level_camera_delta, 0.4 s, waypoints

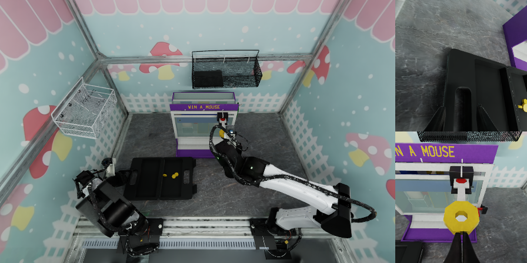R 118 584 415, 0 34 94, 100 -1 0, 0. L -377 811 364, 30 61 74, 89 -46 2, 37. Camera 881, 0 78 62, 100 1 0

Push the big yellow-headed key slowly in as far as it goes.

R493498524499498500500 L500500500500500500499
